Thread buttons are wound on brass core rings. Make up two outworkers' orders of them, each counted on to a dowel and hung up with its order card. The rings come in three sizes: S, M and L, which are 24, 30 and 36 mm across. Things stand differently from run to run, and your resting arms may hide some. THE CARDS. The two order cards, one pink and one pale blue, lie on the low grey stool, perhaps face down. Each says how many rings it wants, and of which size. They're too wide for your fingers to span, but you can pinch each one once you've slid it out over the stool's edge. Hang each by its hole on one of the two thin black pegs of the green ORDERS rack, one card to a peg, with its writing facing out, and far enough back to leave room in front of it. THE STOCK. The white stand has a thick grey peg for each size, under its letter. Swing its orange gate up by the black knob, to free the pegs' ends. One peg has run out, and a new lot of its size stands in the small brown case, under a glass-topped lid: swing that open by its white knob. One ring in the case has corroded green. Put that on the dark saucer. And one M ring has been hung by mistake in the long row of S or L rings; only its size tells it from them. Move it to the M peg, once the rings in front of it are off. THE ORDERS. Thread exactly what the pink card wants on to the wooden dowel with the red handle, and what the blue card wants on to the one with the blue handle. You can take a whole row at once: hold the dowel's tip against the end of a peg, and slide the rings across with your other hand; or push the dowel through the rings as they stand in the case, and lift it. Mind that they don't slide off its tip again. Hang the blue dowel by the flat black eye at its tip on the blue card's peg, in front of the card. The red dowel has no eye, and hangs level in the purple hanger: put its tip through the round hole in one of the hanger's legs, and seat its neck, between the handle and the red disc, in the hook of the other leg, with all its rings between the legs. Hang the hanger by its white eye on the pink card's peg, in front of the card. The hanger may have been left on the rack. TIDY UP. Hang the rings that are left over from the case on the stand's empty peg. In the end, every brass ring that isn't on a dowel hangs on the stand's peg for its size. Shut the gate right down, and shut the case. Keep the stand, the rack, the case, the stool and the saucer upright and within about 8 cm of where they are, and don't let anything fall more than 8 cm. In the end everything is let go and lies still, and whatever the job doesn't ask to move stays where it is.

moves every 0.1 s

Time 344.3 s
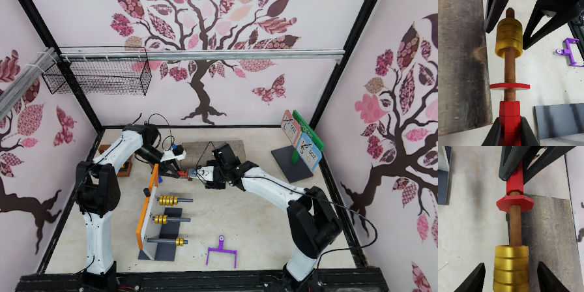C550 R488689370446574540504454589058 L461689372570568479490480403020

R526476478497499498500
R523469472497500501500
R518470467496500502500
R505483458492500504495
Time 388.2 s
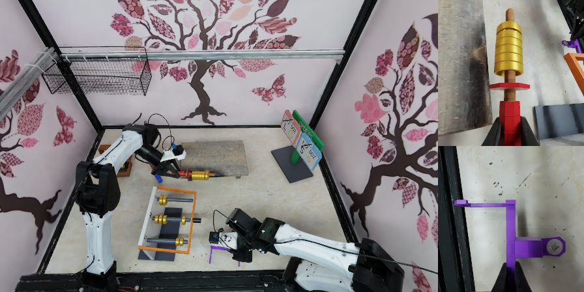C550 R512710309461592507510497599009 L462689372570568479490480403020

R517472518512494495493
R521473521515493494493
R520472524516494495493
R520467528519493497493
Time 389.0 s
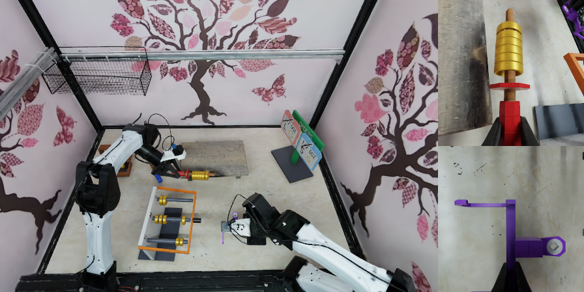C550 R523696323464588532502466594009 L462689372570568479490480403020

R518466529520493497493
R517463530521493497493
R516462530522493497493
R514462529522493497493
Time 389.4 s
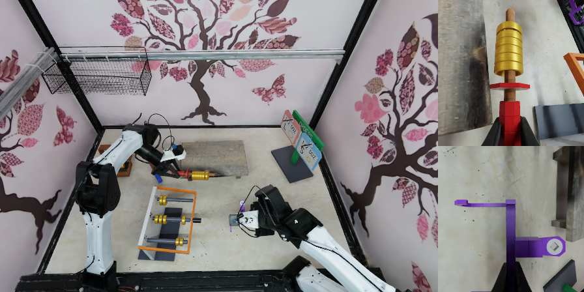C550 R529689331466582546498451587009 L462689372570568479490480403020

R513458532523494498493 L510497500495495499490
R512454534525494498493 L520495500490491498490
R510454533524494499493 L525494500488489498490
R507450532525493499493 L536491497486489496490
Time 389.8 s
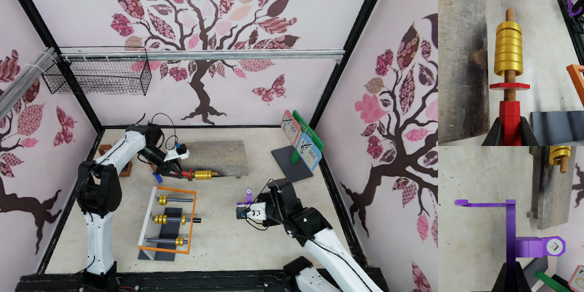C550 R535681339468574559494437577009 L465689371570568478496473404020

R506448532526493499493 L544489495485489494490
R505448531526494499493 L546488495485489493490
R505444532527494499493 L547487492484489493490
R504441533528494498493 L546486489483489494490
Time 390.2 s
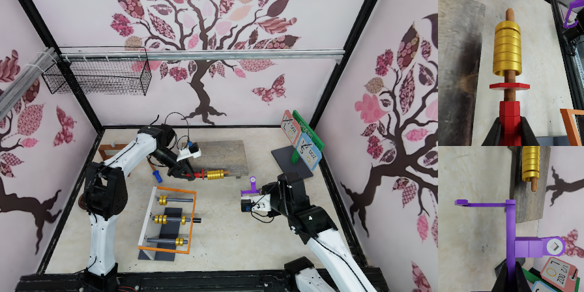C550 R538672347468564570490424564009 L478688368573564475504459409020

R504441532527495499493 L541486489484490494490
R503439532528495498493 L540482486483491494490
R502438532528494498493 L539477484483492494490
R502440529527495498493 L536476484485493494490
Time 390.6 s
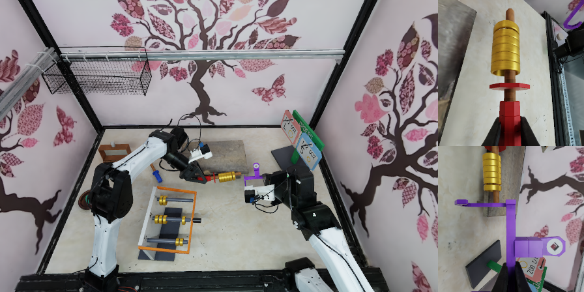C550 R540662355467550580486413548009 L489686363575559470511444418020

R502440528527495498493 L535472480485494494490
R503441527527496497493 L534468477485495493490
R504441525526496498493 L532465475486495493490
R503451518522497498493 L531461472486496493490
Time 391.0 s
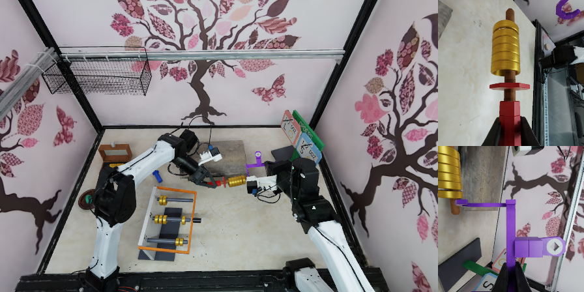C550 R542654363467538586483408535009 L498683355576554464516431429020

R501464511518498499493 L530458471485497493490
R499473505515499499493 L527459473486497493490
R498484500512499500493 L526459472485497493490
R498494495509499500493 L525459472485497493490
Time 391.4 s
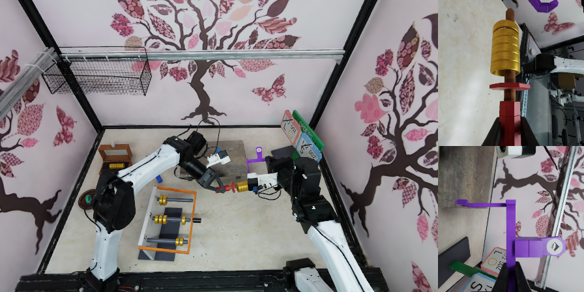C550 R542652364466532589482406527009 L506676346577548458518421442020

R498497493508499500493 L523461473486497493490
R497492495508500500493 L518466481491498492490
R497493496508500500493 L512473489495499492490
R498495495508501500493 L508478495499500492490
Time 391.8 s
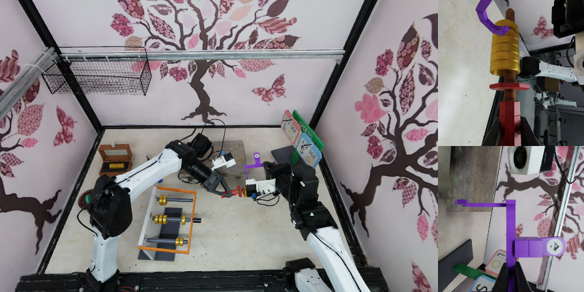C550 R540656361465532588481405527009 L510671340578543455520414452020

R500494496507502501493 L506481498502501492490
R500493497507502501493 L504482499503501492490
R500491498508502501493 L504482499503502492490
R500492498507502501493 L504482499504502492490
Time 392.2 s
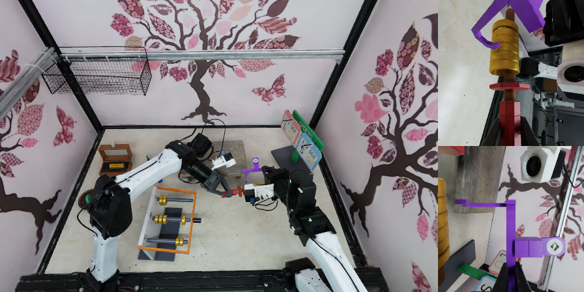C550 R540660359465532588480406526009 L510671340578543455521414454020

R500493498507501502493 L504482499504502492490
R501491499507501502493 L504482499504502492490
R501491499507501502493 L504483499504502492490
R500489499506501502493 L504485499504501493490
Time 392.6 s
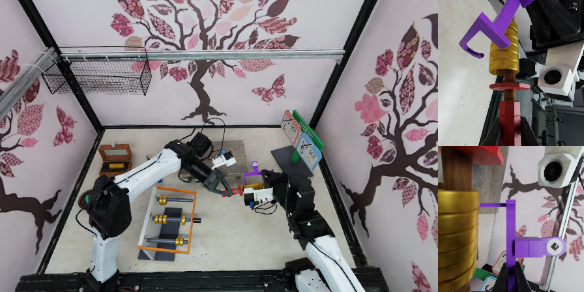C550 R539662358465532588480406526009 L511668340579540455517414452020

R499488499506501502493 L503490500503501495490
R499486500506501502493 L502496500
R500489501505501502493
R501490501504501502493 L501502500
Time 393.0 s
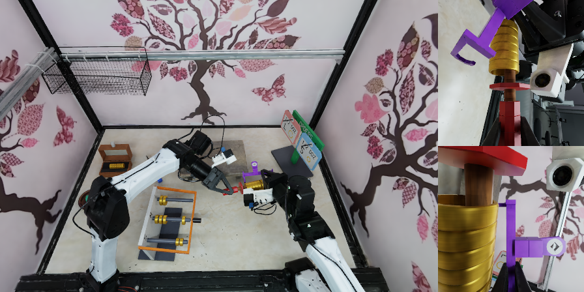C550 R539661358465530589480405524009 L511666340580539455514414450020

R501491501504501502493 L501502500
R501491501504501502493 L500502500
R501491501504501501493
R501492501503501501493 L500502500
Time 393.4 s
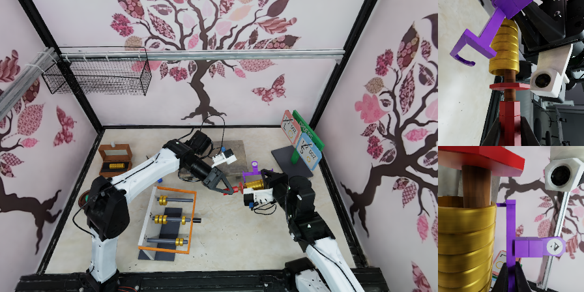C550 R539661358465529589481405523009 L511666340581538455513414450020

R501493501503501501493 L500503500
R501494501 L500503500
R501495501 L499504500
R500497501 L499504500
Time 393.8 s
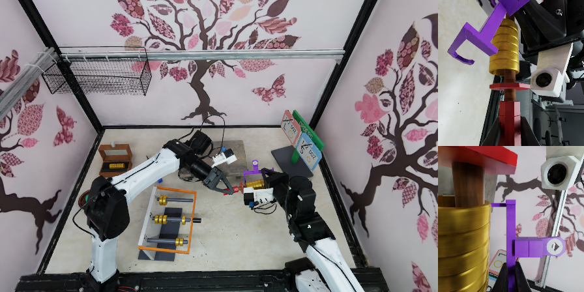C550 R539659358465527590482404522009 L512665340581538455512414450020

R500498501 L499504500
L499504500
L499504500
L499503501
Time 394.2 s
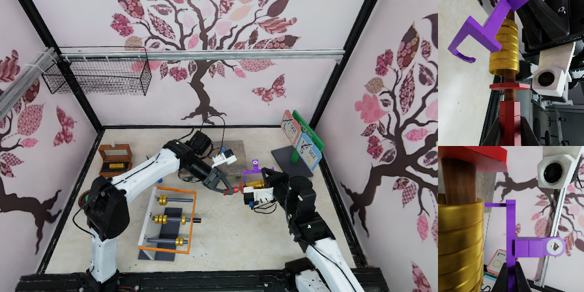C550 R539659358465526590482404521009 L511666340581538455513414451020

L500503501
L500502501
L500502501
L500502501
L500502501
L500502501
L500502501
L500502501
L500502501
L500502501
R501500499499501500493
R501501498
R500500497499502499493
R499499495
R498499494
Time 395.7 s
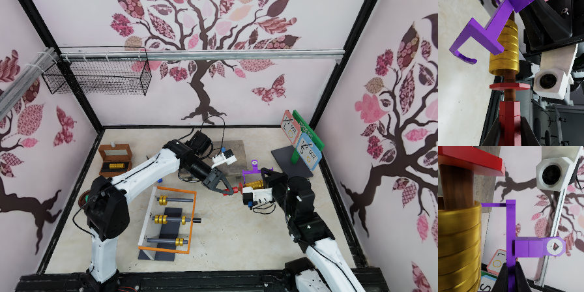C550 R538659358466526590482404521009 L511666340580539455513414451020

R499498493
R499498493499502499493
R499497493
R499497494
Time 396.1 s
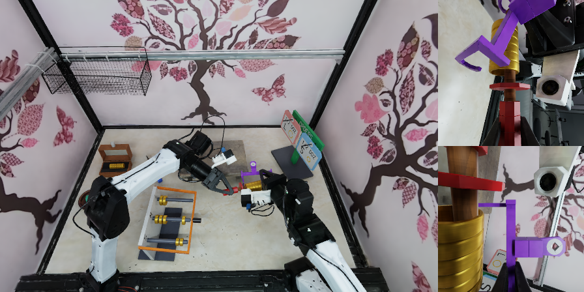C550 R537659356466526590481404521009 L511666340580539455513414451020

R499495495500501499493
R500495497
R501495498
R501495498
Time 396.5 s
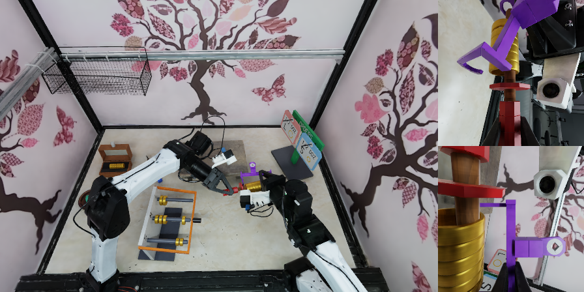C550 R537659355467527591481404521009 L511666340580539455513414451020

R501495498
R501495498
R501495498
R501495498
R500495499
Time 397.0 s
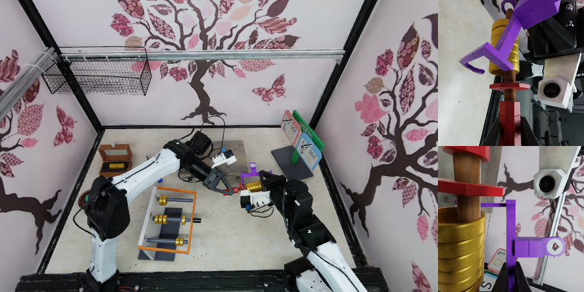C550 R537658355467527591481404521009 L511666340580539455513414451020

R500496500
R500498500
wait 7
R500499501500500501493
R499500501
R498500501
R497500500
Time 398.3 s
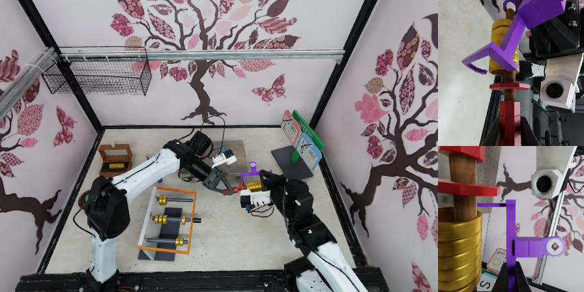C550 R537658355467527591481404521009 L511666340580539455513414451020

R497500500
R496499500
R497500500
R497499500
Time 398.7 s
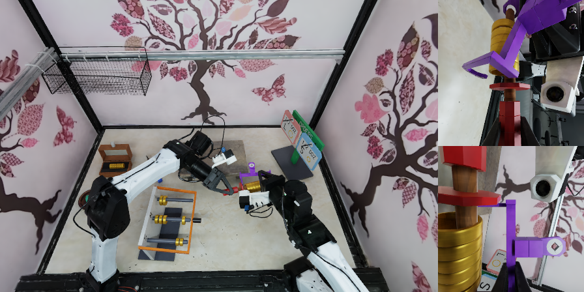C550 R536658354467527590480404521009 L511666340580539455513414451020

R498499500
R498499500
R498499500
R497499500500502501493
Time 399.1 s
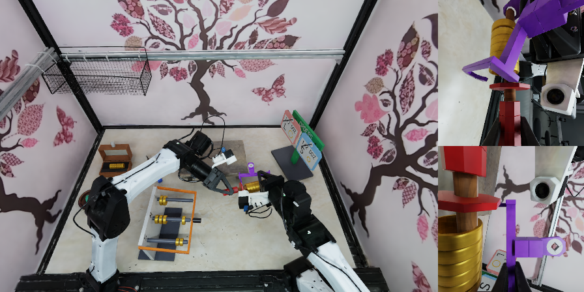C550 R535658354467527590480404521009 L511666340580539455513414451020

R496499500
R495499499500501502493
R493498498
R492498498500498502493
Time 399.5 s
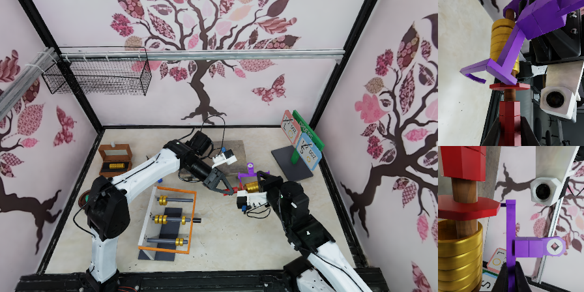C550 R535658354469527591480404521009 L512666340580539455513414450020

R491498498500497502493
R491498498500497503493
R492498498500497503493
R492497498500497503493
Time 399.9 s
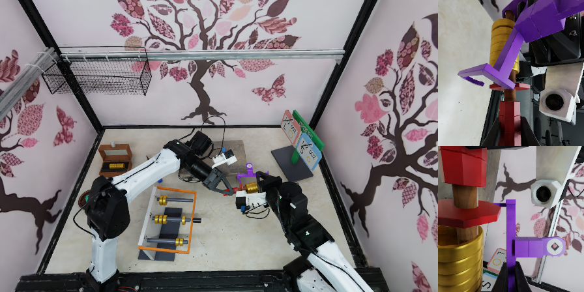C550 R534658354469527591480404522009 L512666339580538454513414450020

R493497498500497502493
R493497498500497502493
R493497498500497502493
R493497498500497502493
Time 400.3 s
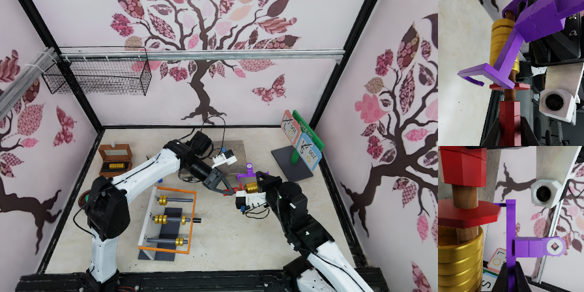C550 R534658354470527591480404522009 L512666339580538454513414450020

R493497498501497503493
R493497498501497503493
R492498498500496503493
R492500498500495503493
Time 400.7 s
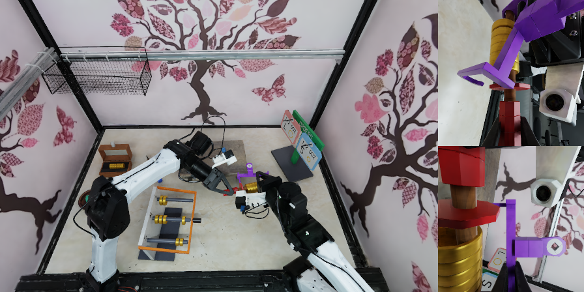C550 R534658354470527591481404522009 L511666339580538454513414450020

R491500497500493503493
R490500496500492503493
R490501497499492503493
R492501497499493502493
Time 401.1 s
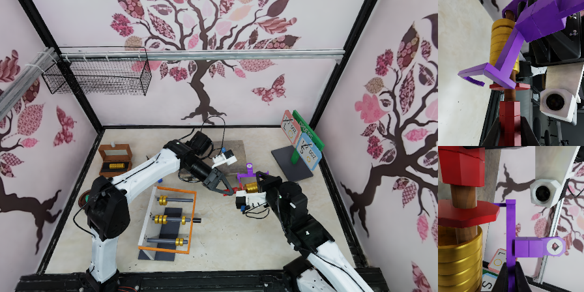C550 R534658354469527591481404522009 L511666339580538454513414451020

R492501497500493502493
R492500497500494502493
R492501498500494502493
R492501498500494501493
R492501498500494501493
